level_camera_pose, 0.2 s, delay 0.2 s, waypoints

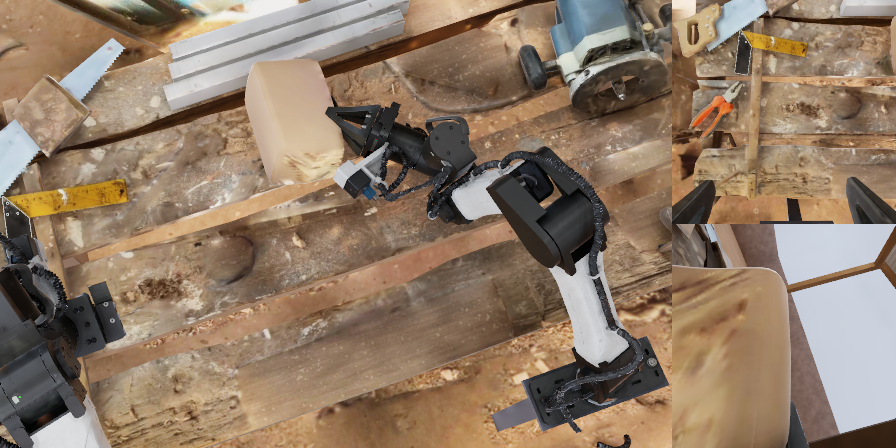R -4 1159 535, -92 -13 37, 20 -97 17, 3. L -325 987 196, -16 87 46, 94 -1 34, 94. Camera 1299, 0 95 30, 100 0 0
R499790384408487537520403517003 L419747299484587546594499534094

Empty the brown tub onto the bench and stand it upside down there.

R493791381408479533533414538000
